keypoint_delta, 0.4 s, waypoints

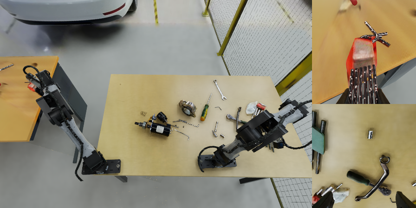R 563 828 341, -2 100 8, -99 -1 -14, 76. L -725 860 624, -80 52 30, 37 4 93, 32. Camera 957, 1 86 52, 100 -1 0

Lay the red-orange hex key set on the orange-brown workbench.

R590532474510501455500502506 L428531512477497448506501506
